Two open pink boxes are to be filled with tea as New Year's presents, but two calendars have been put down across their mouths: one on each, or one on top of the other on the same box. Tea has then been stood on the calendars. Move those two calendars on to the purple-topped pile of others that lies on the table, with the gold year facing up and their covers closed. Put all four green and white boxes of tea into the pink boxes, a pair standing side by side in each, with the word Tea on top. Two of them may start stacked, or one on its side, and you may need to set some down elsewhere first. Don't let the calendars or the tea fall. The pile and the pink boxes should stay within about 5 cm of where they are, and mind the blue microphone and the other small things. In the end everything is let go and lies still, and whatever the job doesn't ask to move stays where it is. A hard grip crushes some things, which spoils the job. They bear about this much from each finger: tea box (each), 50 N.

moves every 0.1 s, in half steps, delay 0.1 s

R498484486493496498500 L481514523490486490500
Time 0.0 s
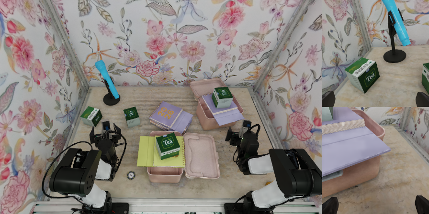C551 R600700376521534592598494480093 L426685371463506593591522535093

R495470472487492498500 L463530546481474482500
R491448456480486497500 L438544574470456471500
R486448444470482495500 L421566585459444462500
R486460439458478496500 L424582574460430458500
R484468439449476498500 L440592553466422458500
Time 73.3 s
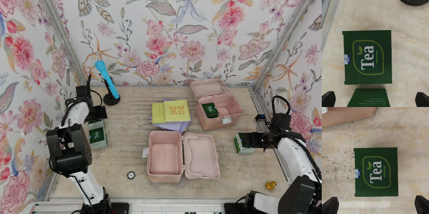C551 R608693356498589545600501502092 L409694388487591539595499532092

L487492512506496503500
L494496511
L497498508
L500498506
hold
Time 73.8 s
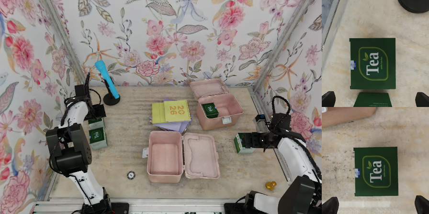C551 R608693356498589545600501502092 L407693390485590541594500534092

hold
hold
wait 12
R500510506 L497510506
R501520510 L491522511
R499534517 L487538521500498500500
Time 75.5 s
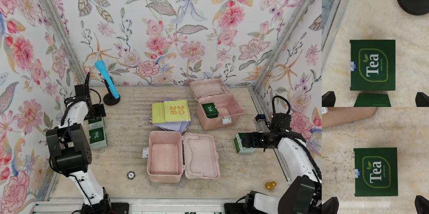C551 R608692356498589545600501502092 L407694390485590541594500534092

R498548518499498499500 L484550526
R498560518 L482558531
R495564515 L479558533
R495562518 L479552530
R497560520 L482544528
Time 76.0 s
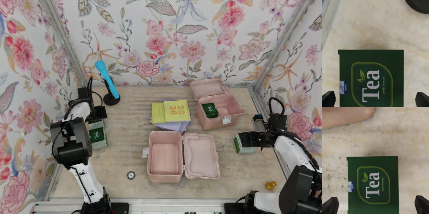C551 R609699360499589546600500503092 L405704395485591540594500535092

R497558520 L487524518
R494556517 L491508511
R494542508 L493498507
R493530501 L493498504
R496522496 L493500501
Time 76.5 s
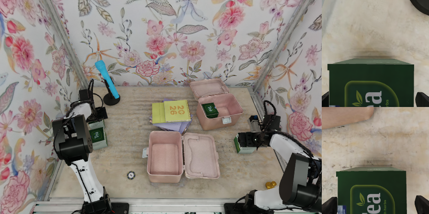C551 R609705364499589546600500503092 L404709397485590541594500535092

R495522491 L494500500
R492524488 L494500500
R492524488494502503500
R492522488494500503500
R496514493
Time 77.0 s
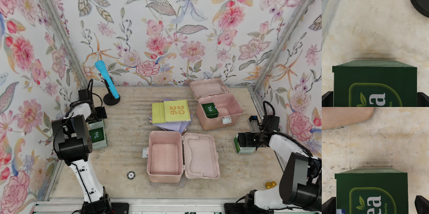C551 R609707364499589546600500503092 L403708398484590541593500536092

R499506496
hold
hold
hold
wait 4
R500498500500500500471 L501502499500500500471
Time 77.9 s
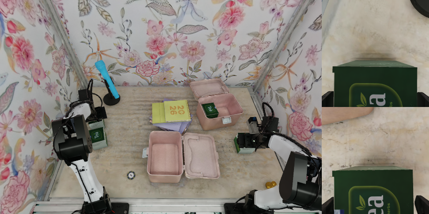C551 R608708364499589545600500503092 L403708398484590541593500536092

R500498500500500500471 L501502499500500500471
R500498500500500500485 L501502499500500500484
hold
hold
hold
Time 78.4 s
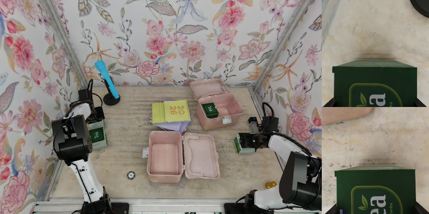C551 R608708364498589545600500503067 L403708398484590541593500535067

R500476500500500500506 L501480499500500500506
R500456500 L501458499
R494404517506498500500 L513408488501520499500
R489356538516496499500 L523358478503542500500
R485320558524494499500 L531310474508560500500
R480314555525492501500 L536282471513570502500
R476326545521492502500 L544284465513576502500
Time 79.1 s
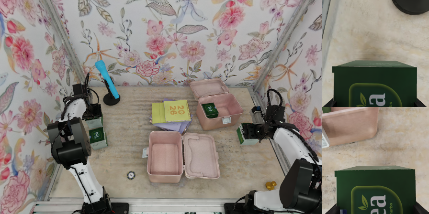C551 R608689370499586551600499505067 L404694396492590543598500519067

R470334539517490503500 L552306451506580500500
R451388571511490509500 L581356429499578499500
R436440607508488514500 L606392414497574497500
R424494635501486518500 L642446397493570496500
R423508643501488521500 L659462392496564496500
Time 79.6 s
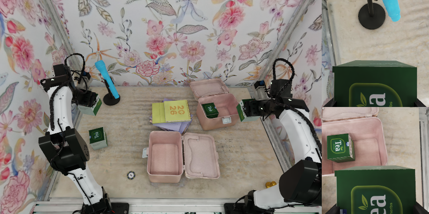C551 R600664385493580559599499512067 L412663390509587548597502477067

R426488652509490519500 L676470392503562497500
R426466655516490517500 L672468396506558497500
R455498613505492506500 L660470405509554497500
R485544566489492494500 L654472410509552497500
R509576524476494487500 L651478410507550499500
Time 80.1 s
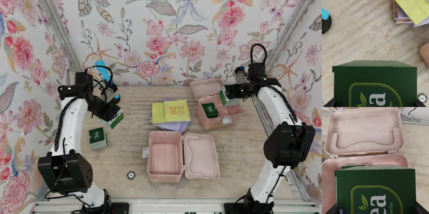C551 R588669412483580557598507520067 L443661371526588539582502442067

R518584510474494481500 L650480408507550499500
R520558509482494481500 L646480407507546499500
R517530509491496484500 L639482408507544499500
R511502512499496490500 L636482411507540499500
R508488514504496493500 L634482415507538499500
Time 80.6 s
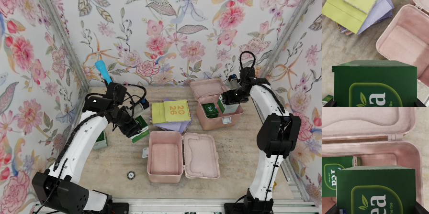C551 R590685413488590542598503521067 L475661353538588528555503416067

R505484514506496495500 L634482418507538499500
R504488513504498496500 L631482421509536497500
R504488513504498496500 L591524445503534497500
R504488513 L555566471497532497500
R502492511 L526602489492532500500
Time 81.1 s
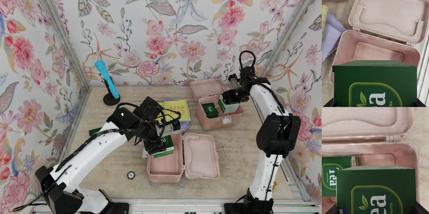C551 R590684413489590542598502522067 L500663335544588517526505403067

R500496506 L524614488492540500500
L533604488495544494500
L536596488498544489500
L534586490502532487500
L533580488503520486500
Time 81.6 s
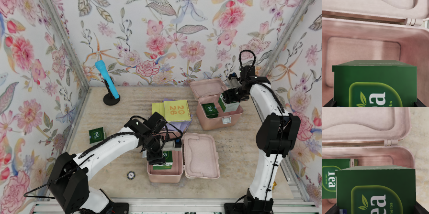C551 R591684414490590543597500522067 L501690332540592499505497400067

L531570490505512487500
L531564492506508486500
L531544495505506487500
L527528497505504487500
L527504502503504489500
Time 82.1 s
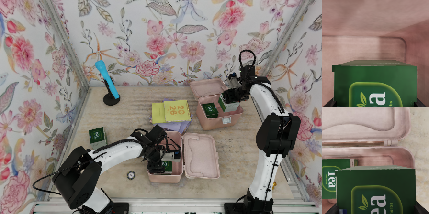C551 R591684414490590543597500522067 L502707329541591497500497400067

L523496498502504490500
L517494495499502493500
L513494491497502494500
L512494489496502496500
L512492489496502496500
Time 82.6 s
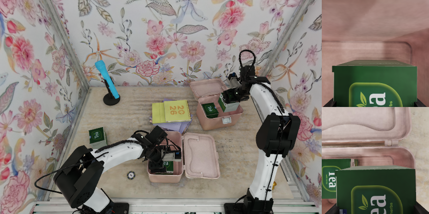C551 R591684414490590543597500522067 L504708331543590500499500400067

L510492490496502496500
L507494493
L504494496
L503496500
L501496501
